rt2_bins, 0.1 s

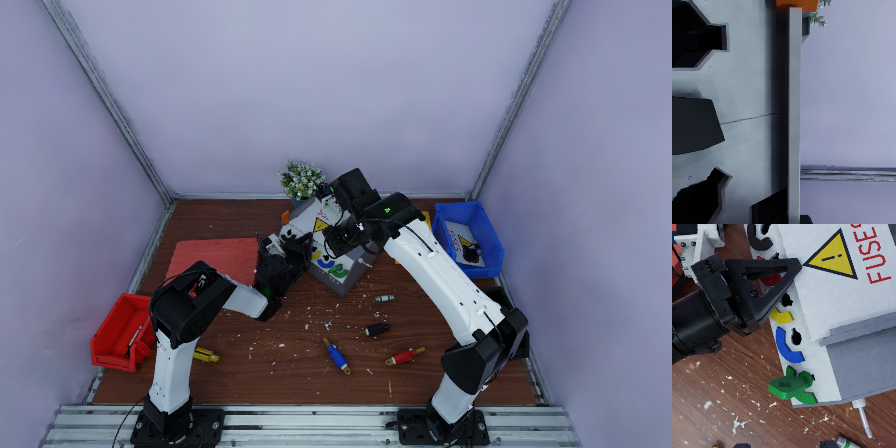R 329 -64 291, 45 33 -83, 59 -81 0, 32. L 454 18 138, 91 -40 1, -1 1 100, 4. Camera -117 -69 877, 64 1 -77, 0 -100 -1

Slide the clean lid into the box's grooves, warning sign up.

0 128 128 128 128 128 128 165 129 127 128 128 128 128 255
